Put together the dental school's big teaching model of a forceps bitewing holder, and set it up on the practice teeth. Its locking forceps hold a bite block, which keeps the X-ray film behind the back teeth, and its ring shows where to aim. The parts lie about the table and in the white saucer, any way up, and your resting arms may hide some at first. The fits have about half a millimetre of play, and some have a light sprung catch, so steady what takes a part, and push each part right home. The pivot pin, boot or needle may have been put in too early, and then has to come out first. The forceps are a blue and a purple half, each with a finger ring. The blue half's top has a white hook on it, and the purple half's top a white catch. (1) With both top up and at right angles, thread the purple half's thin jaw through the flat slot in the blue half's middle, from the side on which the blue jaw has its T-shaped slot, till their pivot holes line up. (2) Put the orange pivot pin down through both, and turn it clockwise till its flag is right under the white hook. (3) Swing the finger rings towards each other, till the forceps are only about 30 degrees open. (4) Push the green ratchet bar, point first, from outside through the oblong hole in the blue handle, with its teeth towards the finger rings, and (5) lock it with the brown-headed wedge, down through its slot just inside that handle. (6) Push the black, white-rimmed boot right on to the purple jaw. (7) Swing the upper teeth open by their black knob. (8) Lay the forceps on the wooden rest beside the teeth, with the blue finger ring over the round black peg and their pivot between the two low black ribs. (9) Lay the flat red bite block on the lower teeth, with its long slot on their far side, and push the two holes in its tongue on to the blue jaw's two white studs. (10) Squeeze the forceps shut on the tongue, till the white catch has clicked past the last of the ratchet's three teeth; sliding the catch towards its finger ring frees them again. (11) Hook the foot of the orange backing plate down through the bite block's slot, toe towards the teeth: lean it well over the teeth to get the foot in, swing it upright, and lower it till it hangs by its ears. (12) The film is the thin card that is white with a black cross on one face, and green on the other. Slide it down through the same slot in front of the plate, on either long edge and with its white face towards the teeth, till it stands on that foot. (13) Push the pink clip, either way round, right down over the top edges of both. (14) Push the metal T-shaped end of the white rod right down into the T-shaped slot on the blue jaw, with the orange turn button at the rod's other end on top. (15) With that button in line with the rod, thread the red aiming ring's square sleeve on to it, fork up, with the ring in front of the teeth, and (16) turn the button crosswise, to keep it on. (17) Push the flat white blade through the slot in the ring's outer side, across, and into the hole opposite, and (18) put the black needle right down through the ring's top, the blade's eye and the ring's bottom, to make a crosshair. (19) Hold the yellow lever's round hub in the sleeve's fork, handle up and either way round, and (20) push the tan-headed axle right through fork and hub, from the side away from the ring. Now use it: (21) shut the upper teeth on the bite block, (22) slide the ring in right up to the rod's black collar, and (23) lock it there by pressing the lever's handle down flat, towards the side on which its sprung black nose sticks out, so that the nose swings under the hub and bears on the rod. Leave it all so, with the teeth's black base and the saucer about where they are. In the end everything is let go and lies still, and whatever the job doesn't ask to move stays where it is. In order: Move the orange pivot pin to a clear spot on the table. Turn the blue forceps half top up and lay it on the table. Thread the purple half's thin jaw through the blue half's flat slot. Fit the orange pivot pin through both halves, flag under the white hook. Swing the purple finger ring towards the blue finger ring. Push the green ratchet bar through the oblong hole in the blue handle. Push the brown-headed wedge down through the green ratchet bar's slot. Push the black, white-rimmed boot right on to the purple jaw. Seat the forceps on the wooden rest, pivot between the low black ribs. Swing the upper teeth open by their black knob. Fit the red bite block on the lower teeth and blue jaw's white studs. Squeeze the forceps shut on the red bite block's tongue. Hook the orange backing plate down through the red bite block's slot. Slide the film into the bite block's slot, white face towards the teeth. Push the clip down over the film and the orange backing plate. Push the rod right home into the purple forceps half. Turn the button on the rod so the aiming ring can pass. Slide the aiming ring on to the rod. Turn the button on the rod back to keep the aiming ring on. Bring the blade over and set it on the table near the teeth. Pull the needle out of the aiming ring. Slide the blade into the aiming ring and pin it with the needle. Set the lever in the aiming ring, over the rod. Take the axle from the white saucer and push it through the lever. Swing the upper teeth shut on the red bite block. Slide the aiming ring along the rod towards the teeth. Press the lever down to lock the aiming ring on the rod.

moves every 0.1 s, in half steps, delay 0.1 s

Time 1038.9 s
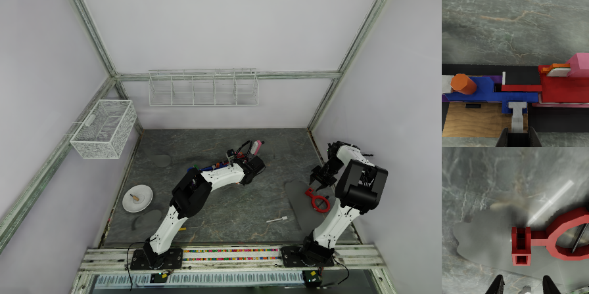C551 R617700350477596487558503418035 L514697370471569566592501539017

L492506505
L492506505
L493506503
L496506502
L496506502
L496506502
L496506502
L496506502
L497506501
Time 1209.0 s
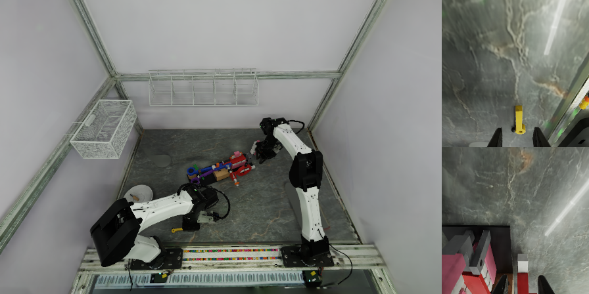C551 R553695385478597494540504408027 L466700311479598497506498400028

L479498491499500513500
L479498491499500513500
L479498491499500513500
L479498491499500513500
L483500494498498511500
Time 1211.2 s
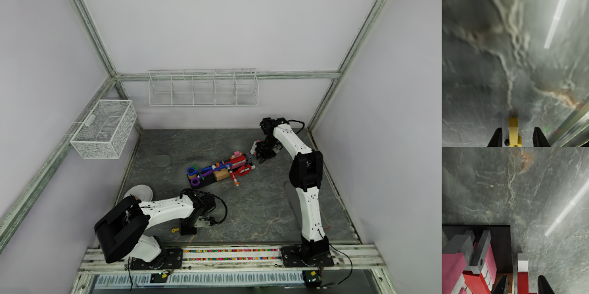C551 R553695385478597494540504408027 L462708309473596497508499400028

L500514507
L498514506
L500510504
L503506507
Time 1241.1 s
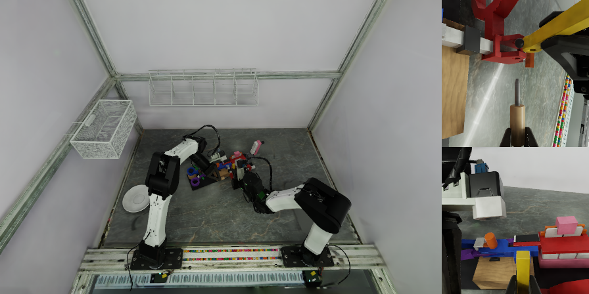C551 R520692368455530584589509544009 L493697363566566463531432434012

R498498503506500506491
R496500502504500505491
R496504502
R497504501
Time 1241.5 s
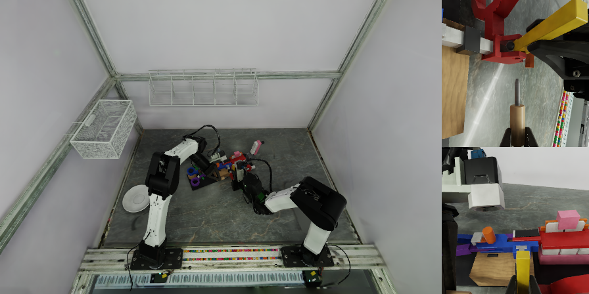C551 R520695368455530584589509544009 L493697363566566463531432434012

R497504501503502502491
hold
R499494502
R499492502
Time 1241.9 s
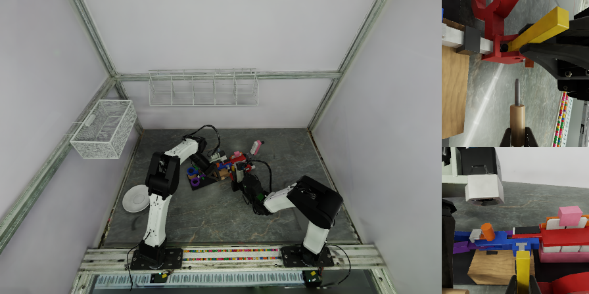C551 R519696368455530584589509544009 L493697363566566463531432434012

R499492502
R499492502
R499492502
R501492503
R501494503
R499494502
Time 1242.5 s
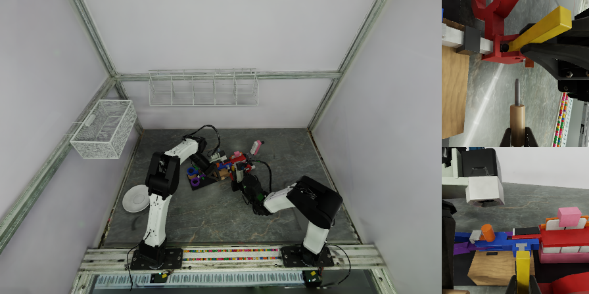C551 R519695368456529585589509544009 L493697363566566463531432434012

hold
hold
hold
R500500500
R502500501
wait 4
R502504501
R500504500
R500504500
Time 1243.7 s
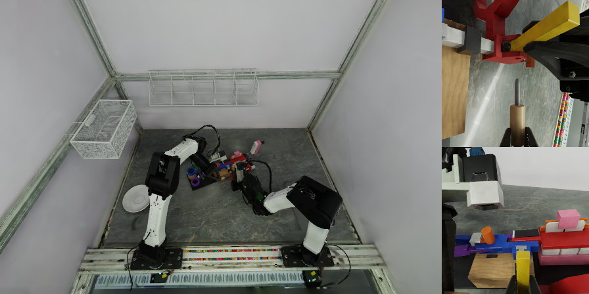C551 R519695369456528585590509544009 L493697363566566463531432434012

hold
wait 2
L505502503502498497490
L510502506503498495490
L515502510504496493490
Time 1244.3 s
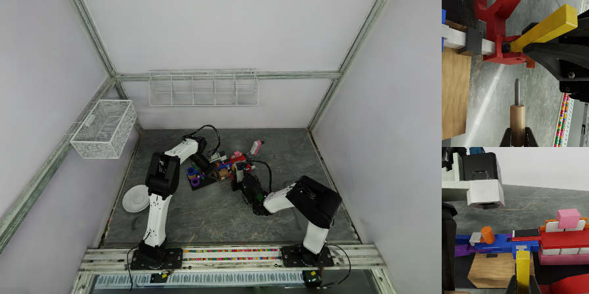C551 R519695369456529585590509544009 L494697364566566465531433433012

L516502505502496494490
L515502498499498494490
L518504490497498493490
L516502486496500495490
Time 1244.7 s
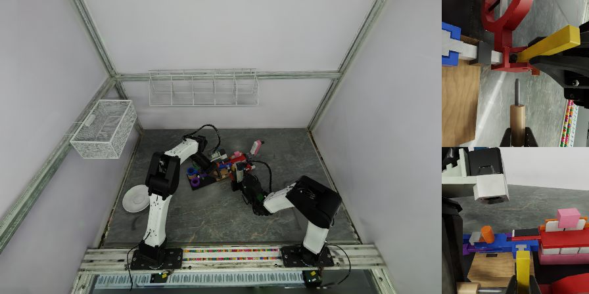C551 R519695369456529585590509544009 L495698365567567467532435431012

L513502487494500494490
L509496489496500495490
L506496490496500495490
L506496490496500495490
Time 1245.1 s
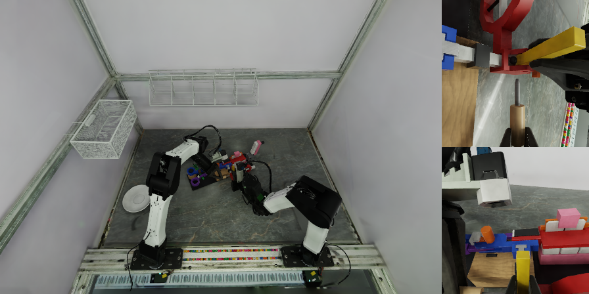C551 R519695369456529585590509544009 L496698365567567467532434432012

L506496490496500495490
L506498490496500495490
L505498492
L505496496
L503496499
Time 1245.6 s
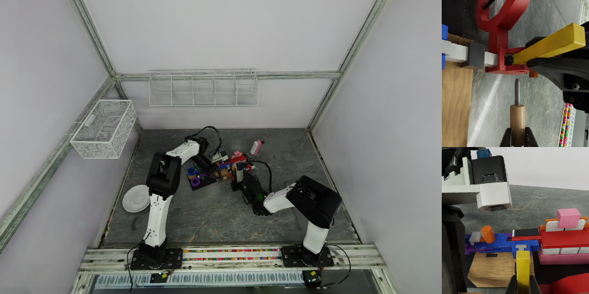C551 R519695369456529585590509544009 L496699364568565466531432433012

L500496500
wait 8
L502496501
L503496502
L503496502
L503496502
L509496504
L515496507
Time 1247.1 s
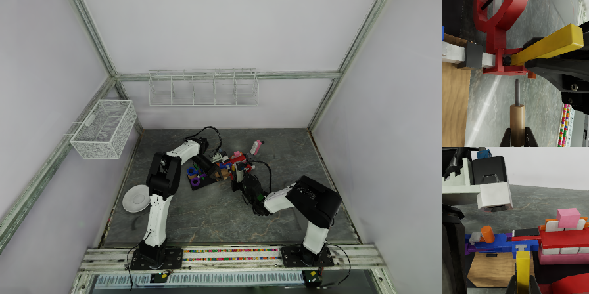C551 R519695369456529585590509544009 L497699364568564466531432434012

L518496509
L519496515
L518500516
L519504515
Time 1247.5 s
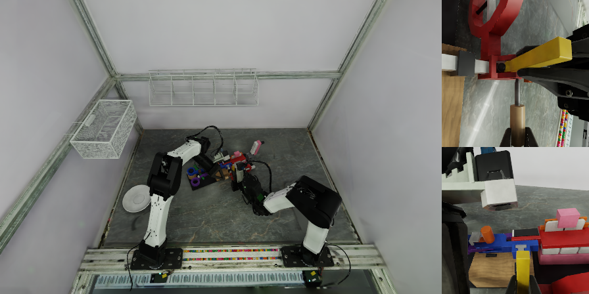C551 R520695369456529585590509543009 L498698364568564466531432433012

L517506514
L517508514
L516510512
L513510513
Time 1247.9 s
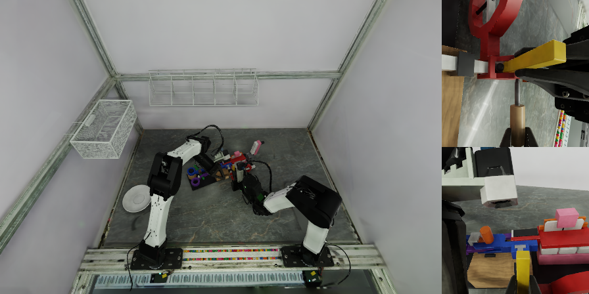C551 R520695369456529585590509543009 L499697364568565466532432434012

L514512511
L514512511
L514512511
L514510511505502496490
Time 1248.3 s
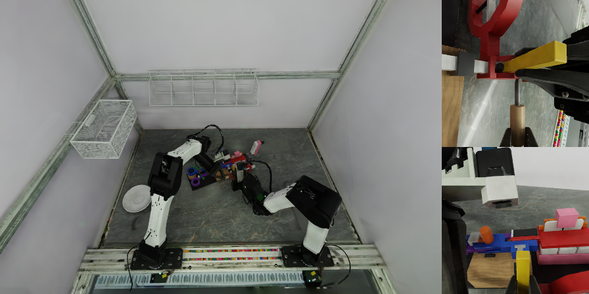C551 R520695369456529585590509543009 L499697364568565465532431435012

L512510510506502494490
L512508510506502494490
L512508510508502495490
L512508510508502495490
L511508512508500495490
L512506510508502495490
L512506510508502495490
L512506510508500495490
L512506510508500495490
L512506510508502495490
L512506510508502495490
L512506510506502494490
L505506508508502495490
L500504504508502495490
L496504502509502494490
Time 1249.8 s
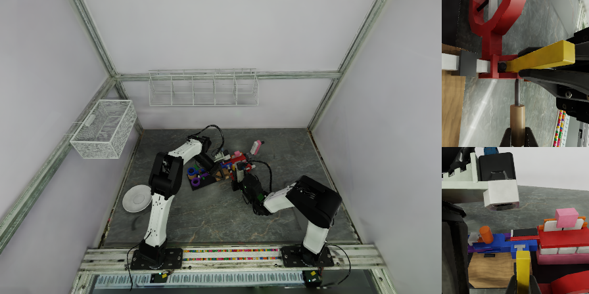C551 R520696369456529585590509543009 L499698364567565464532431435012

L491504499506502494490
L485502497506500494490
L479498489
L474496485
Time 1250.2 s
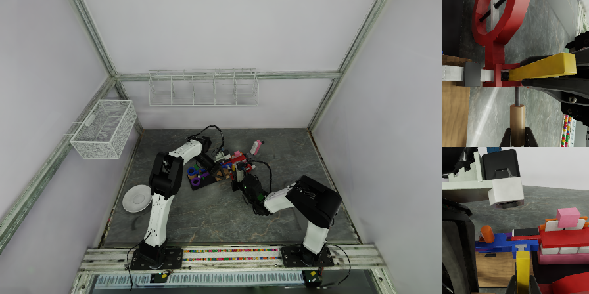C551 R520696369456529585590509544009 L500699365570563467528433431012

L472494484497498505490
L473492483496498507490
L473492483495498508490
L473492483495498508490
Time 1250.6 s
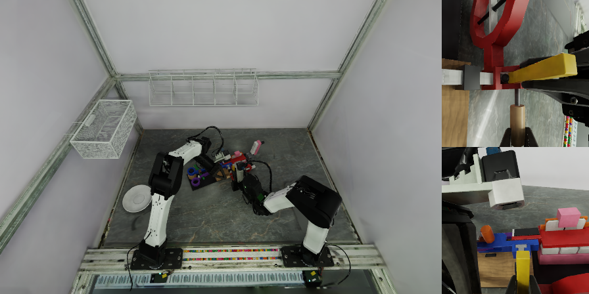C551 R520696369456529585590509544009 L500699366571562467527433431012

L473492483495498508490
L476494482495498508490
L481494485496500507490
L488494492
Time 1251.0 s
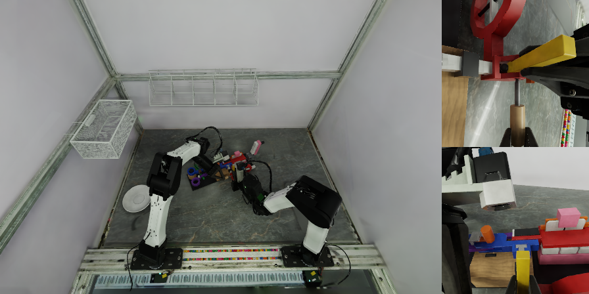C551 R520696369456529585590509544009 L498699363569564466529432433012

L494496498
L496496502
L500496504
L502496504
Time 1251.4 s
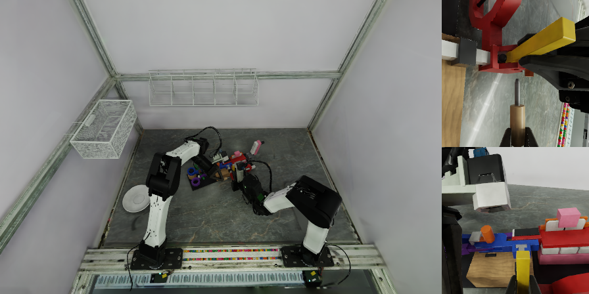C551 R520696369456529585590509544009 L497699363568564466530432433012

L502498504
L502498504
L502498504
L502498504
L502498504
L502498504
L502498504
L503498507
L502500508503498499490
L502500508
L500502504
hold
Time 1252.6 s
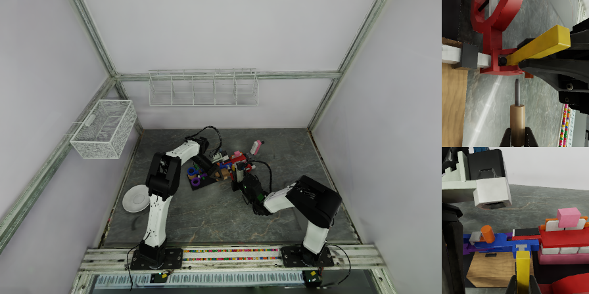C551 R520696369456529585590509544009 L497698364569564466530433432012

hold
L506502502
L511502502
L512502500
L509502501
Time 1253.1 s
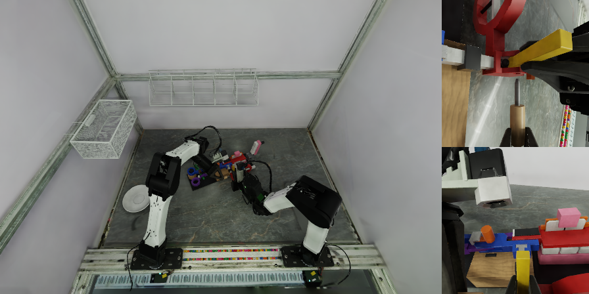C551 R520696369456529585590509544009 L497698364569564467530433432012

L507502500
L506502499
L506502499
L506502499
L507502497
L505504496
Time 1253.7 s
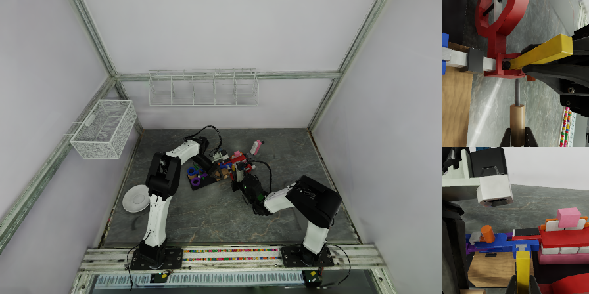C551 R520696369456529585590509544009 L497698365569565468531433432012

L504504498
L501504498
hold
hold
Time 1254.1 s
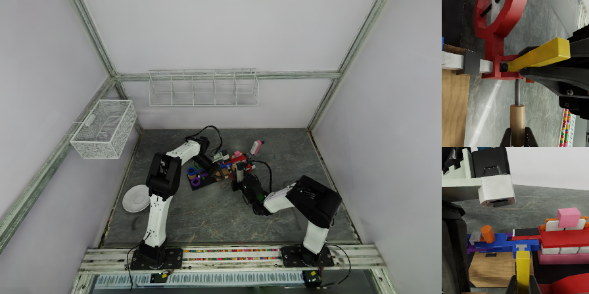C551 R520696369456529585590509544009 L498698364569565468531433432012

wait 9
L506504502
L511504505
L513504506
L516506505
L520506506
L520506506
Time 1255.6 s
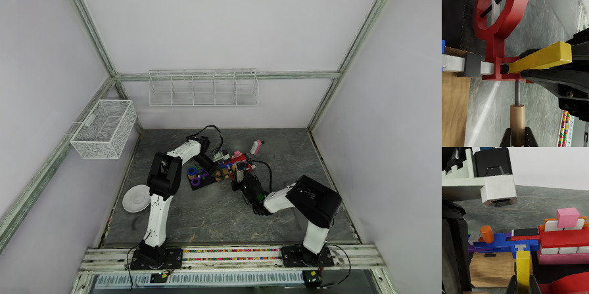C551 R520696369456529585590509543009 L499698365569565467531433433012

L515502507
L508502505
L505502503
L506502502
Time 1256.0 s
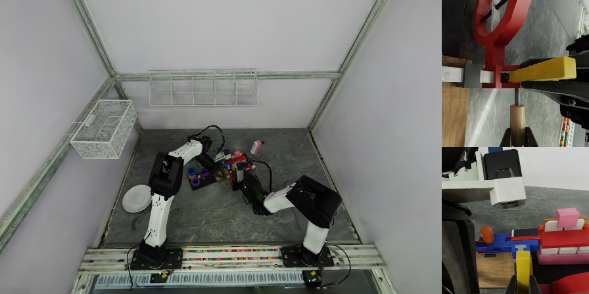C551 R520696369456529585590509543009 L500698365569565467531433433012

L506502502
L505502503
L503500502
hold
hold
